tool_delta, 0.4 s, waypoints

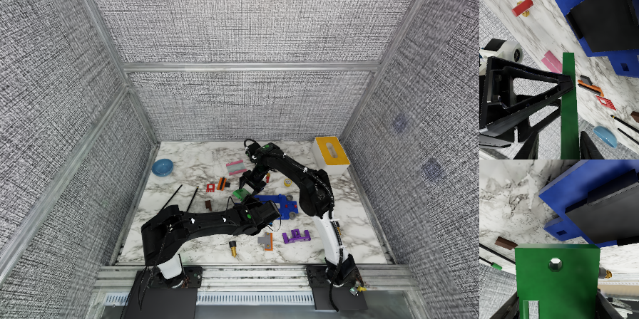R 21 790 458, -46 83 -32, 74 16 -66, 59. L 23 753 406, -8 54 84, -57 67 -48, 34. Camera 897, -1 77 64, 100 1 0

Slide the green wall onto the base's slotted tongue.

R500500500501499501459 L503509512498501502500
